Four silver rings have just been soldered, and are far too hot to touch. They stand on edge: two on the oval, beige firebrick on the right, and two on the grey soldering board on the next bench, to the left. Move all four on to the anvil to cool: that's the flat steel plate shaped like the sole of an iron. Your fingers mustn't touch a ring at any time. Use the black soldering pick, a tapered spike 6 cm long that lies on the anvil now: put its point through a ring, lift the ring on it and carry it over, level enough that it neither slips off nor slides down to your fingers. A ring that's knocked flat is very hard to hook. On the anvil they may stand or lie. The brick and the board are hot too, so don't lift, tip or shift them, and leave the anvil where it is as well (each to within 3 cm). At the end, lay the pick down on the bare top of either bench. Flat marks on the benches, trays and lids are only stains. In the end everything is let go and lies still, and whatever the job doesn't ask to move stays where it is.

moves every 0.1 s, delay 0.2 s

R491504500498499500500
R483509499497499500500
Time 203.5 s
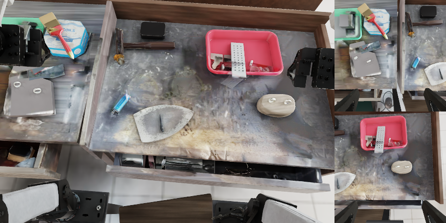C567 R573604314501588548600503492095 L426604326503588548600500495095

R467518498493498500489
R457526497491498500489
R448528496490499499484
R445530496490501499490
R445531497490502498485
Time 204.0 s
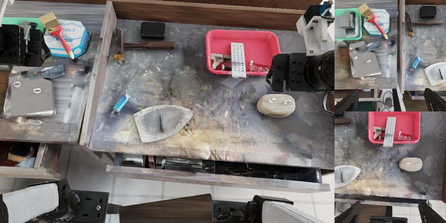C567 R560610313497591541600503500083 L426604326503588548600500495095

R446534500488504498490
R445536501488504498485
R444535501489504498490
R443535500489503498486
R443534500489502498490
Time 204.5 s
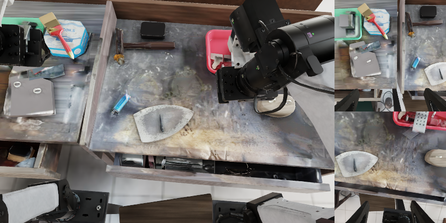C567 R534623311496597524600502509059 L426604326503588548600500495095

R443535501489501498484
R442534502490500499489
R445539502490500501486
R449545500490500501491
R461546500493501502495
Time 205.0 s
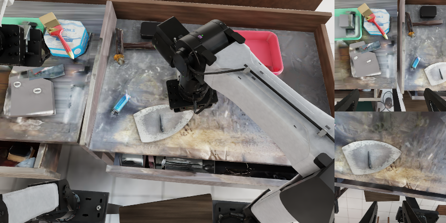C567 R511639310501600507599498514036 L426604326503588548600500495095

R469545501497502502500
R480538501500502503500
R488536500
R493532500
R495528500
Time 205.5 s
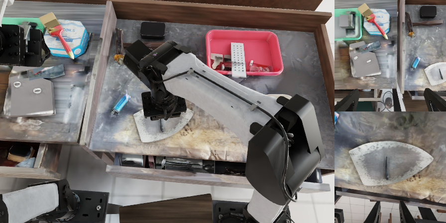C567 R498655310500600500599500515030 L426604326503588548600500495095

R496523500
R497519498
R498514497
R499510496
R500508496497501498500
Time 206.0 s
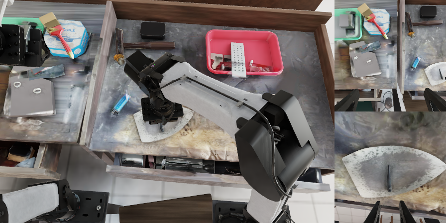C567 R497664311499600501599501514030 L426604326503588548600500495095

R501507495497501498500
R502507494497500498500
R502505495497500498500
R502504495
R502504496
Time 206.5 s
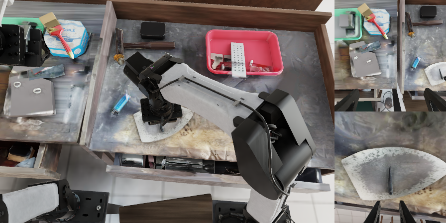C567 R496666311499600501599501514030 L426604326503588548600500495095

R501502497
R501500498
R501499499
hold
hold
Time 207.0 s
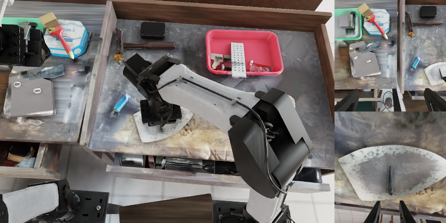C567 R496667310500600500599500514030 L426604326503588548600500495095

hold
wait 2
R500505501
R500512500
R500512500
R500515499
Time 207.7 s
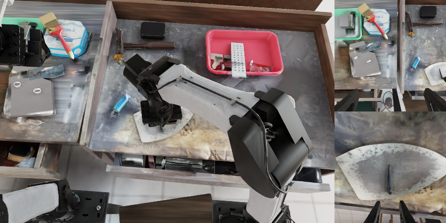C567 R496667310501600499599500514030 L426604326503588548600500495095

R499515500
R499514500
R499514500501500501494
R499513500501500501494
R499511500
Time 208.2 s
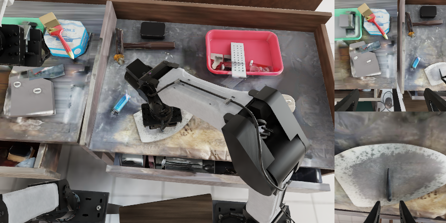C567 R497671309501600498599499514028 L426604326503588548600500495095

R499511500
R499511500
R500510500
R500508499
R500505499
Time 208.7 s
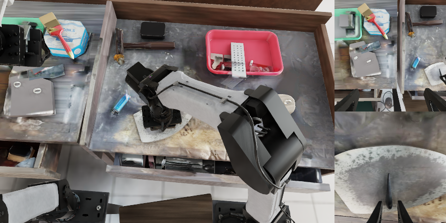C567 R497674310501600499599500514024 L426604326503588548600500495095

R500504499
R500504499
R501504499
R500503499
hold
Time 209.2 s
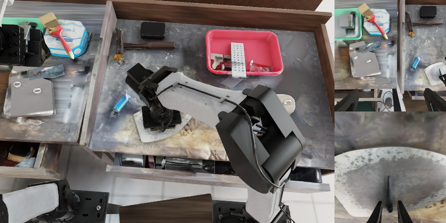C567 R496675310500600499599500514024 L426604326503588548600500495095

hold
hold
hold
hold
R501500500500500500476
